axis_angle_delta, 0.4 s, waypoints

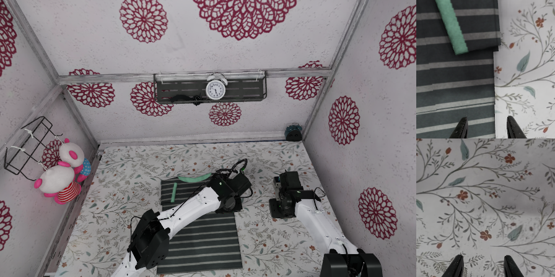R 303 -313 83, 32 0 -95, 2 -100 1, 40. L 340 -128 56, 28 -16 -95, 2 -98 17, 40. Camera -61 -44 887, 69 -1 -72, -3 -100 -2

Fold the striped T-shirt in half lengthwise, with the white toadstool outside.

right position: -0.6 -2.4 1.6; rotation: -0.02 -0.99 -0.17 4.8; gripper: 4.0
left position: 0.9 -0.4 -0.2; rotation: 0.21 -0.81 0.55 4.1; gripper: 4.0
